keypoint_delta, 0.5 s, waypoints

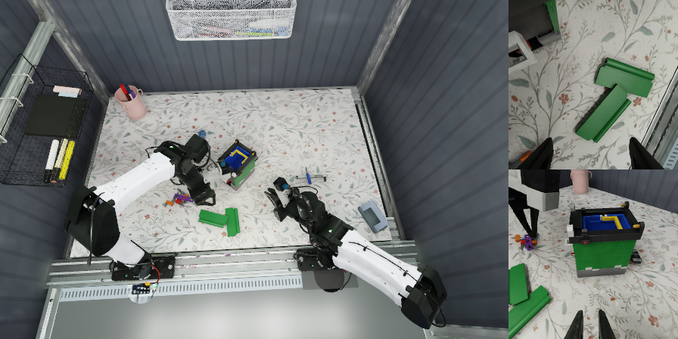R 52 830 345, -68 36 64, 69 0 72, 14. L -148 860 346, 33 94 -11, 42 -25 -87, 65. Camera 965, 0 89 46, 100 0 0

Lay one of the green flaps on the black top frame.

R500500500503500503497500497 L468548458481506488591463516
